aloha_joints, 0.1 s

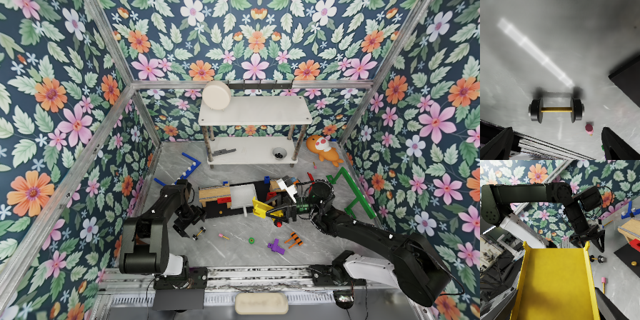R joints 32 68 27 38 -62 36, 178 -24 250, -7 100 -4, 77 3 -63, 68. L joints 0 83 46 -62 13 -48, 185 270 60, -16 -21 -97, 75 -66 2, 86. Camera -125 84 908, 63 -1 -78, -2 -100 0
[-0.001, 1.441, 0.804, -1.080, 0.227, -0.831, 0.91, 0.557, 1.182, 0.471, 0.655, -1.087, 0.629, 0.72]

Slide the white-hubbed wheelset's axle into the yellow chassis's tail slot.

[-0.001, 1.441, 0.804, -1.080, 0.227, -0.831, 0.92, 0.554, 1.198, 0.469, 0.746, -1.046, 0.640, 0.54]
